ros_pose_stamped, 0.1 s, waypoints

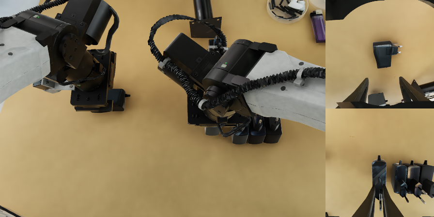R 246 -27 81, 23 5 -97, 2 -100 -4, 14. L 291 181 85, 14 -9 -99, 99 -2 14, 63. Camera -4 0 701, 38 10 -92, 3 -99 -10
right_pose: {position: {x: 0.2456, y: -0.0269, z: 0.0813}, orientation: {x: -0.993, y: -0.009, z: -0.117, w: 0.023}}
right_gripper: {position: 0.0140}
left_pose: {position: {x: 0.2907, y: 0.1808, z: 0.0849}, orientation: {x: 0.715, y: 0.694, z: 0.018, w: 0.084}}
left_gripper: {position: 0.0633}

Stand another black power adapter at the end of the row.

right_pose: {position: {x: 0.2347, y: -0.0334, z: 0.0742}, orientation: {x: -0.995, y: -0.010, z: -0.094, w: 0.013}}
right_gripper: {position: 0.0000}
left_pose: {position: {x: 0.3008, y: 0.1800, z: 0.0795}, orientation: {x: 0.713, y: 0.696, z: 0.031, w: 0.079}}
left_gripper: {position: 0.0632}
